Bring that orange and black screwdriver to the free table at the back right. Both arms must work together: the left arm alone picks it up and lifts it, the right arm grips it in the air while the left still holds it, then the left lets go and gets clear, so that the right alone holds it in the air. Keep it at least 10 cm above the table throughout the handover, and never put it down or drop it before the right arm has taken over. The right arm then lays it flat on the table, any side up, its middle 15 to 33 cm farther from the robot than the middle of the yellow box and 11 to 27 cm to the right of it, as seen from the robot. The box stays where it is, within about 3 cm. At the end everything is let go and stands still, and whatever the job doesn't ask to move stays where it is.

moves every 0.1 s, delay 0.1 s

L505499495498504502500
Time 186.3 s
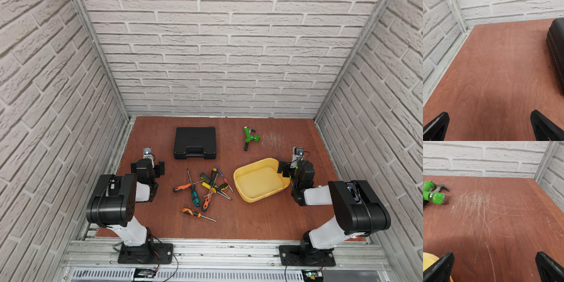C551 R595695386516534593599490486093 L428705385475544586596518519093

L510497491496508503500
L518494484493515506492
L523490480491520508492
L528492476489524509491
L530499473486525510495
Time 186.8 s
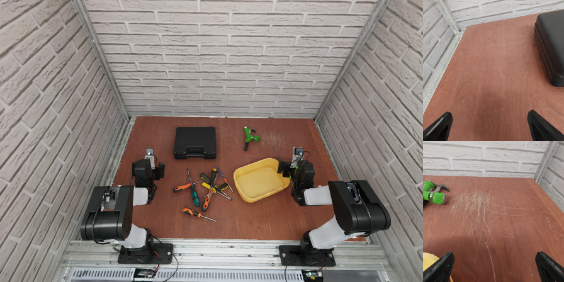C551 R595695386516534593599490486093 L432701380482546587597524507085

L532506470483526510492
L533509469482527511494
L534508469482527511492
L533504471484527510494
L533499473485527510492
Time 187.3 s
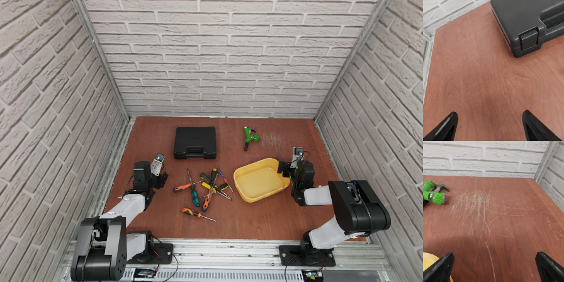C551 R595695386516534593599490486093 L441701370499558581592533477073

L531497473486527510494
L532497472486527510492
L531498470486527510495
L531498469486527509492
L529498469486526509494
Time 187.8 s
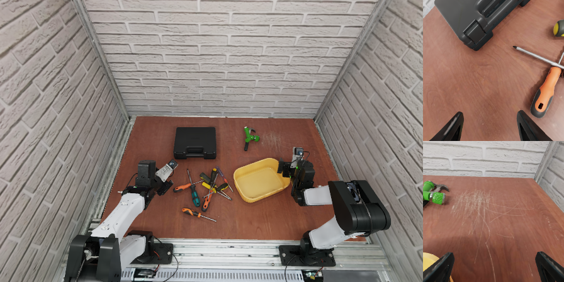C551 R595695386516534593599490486093 L452701360514572568574537445061

L529498469487526509492
L528498469487526509495
L528499468487526509492
L527499469487525509494
L526501468486525509500
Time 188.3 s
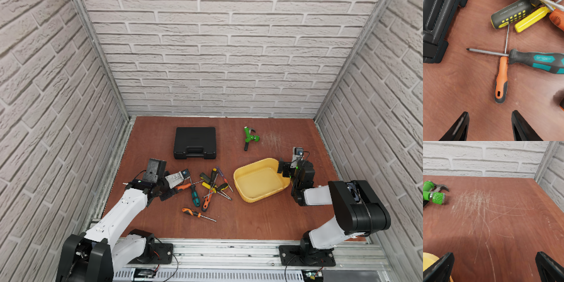C551 R595695386516534593599490486093 L463701347524585547545533417047

L525501469486524509500
L523501469486524510500
L523501469487523510500
L522502469487523510500
L520502470487523511500
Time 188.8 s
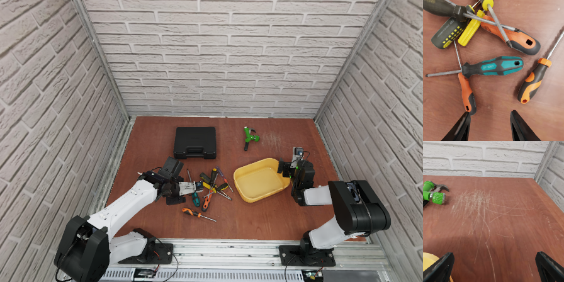C551 R595695386516534593599490486093 L473702336526594524512521403045

L517502472488521510500
L514501476489518509500
L511501479491515508500
L506499485493510506500
L505498487494509505500
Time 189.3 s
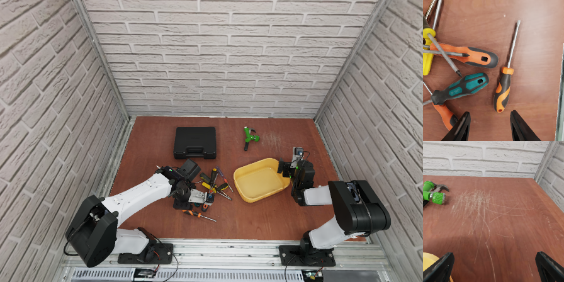C551 R595695386516534593599490486093 L480703328519598505486508401045

L504498488495508504500
L505498488495508504500
L505499489495508504500
L505498489495507504500
L505498490495507504500
